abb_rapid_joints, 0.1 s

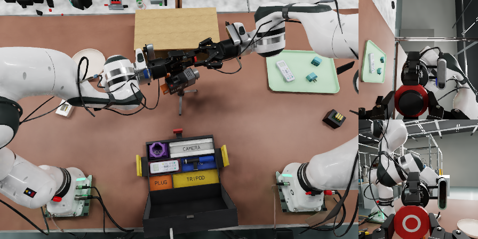R joints -3 24 28 -116 87 102 -138, 447 -50 328, -29 96 1, 96 29 0, 52. L joints -29 12 -15 -128 -143 127 68, 446 -40 328, 31 -95 -1, 0 0 100, 52. Camera -57 17 1048, 33 0 -94, -2 -100 0
T_ROB_R: MoveAbsJ [-3.2,24.0,27.9,-116.1,87.4,101.8,-138.0], vmax, fine, tool0;
T_ROB_R: g_MoveTo 52.1;
T_ROB_L: MoveAbsJ [-29.4,11.9,-15.3,-127.8,-142.8,126.7,68.3], vmax, fine, tool0;
T_ROB_L: g_MoveTo 51.6;

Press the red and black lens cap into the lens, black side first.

T_ROB_R: MoveAbsJ [-3.1,23.9,27.8,-116.1,87.4,101.8,-138.0], vmax, fine, tool0;
T_ROB_R: g_MoveTo 11.3;
T_ROB_L: g_MoveTo 11.4;
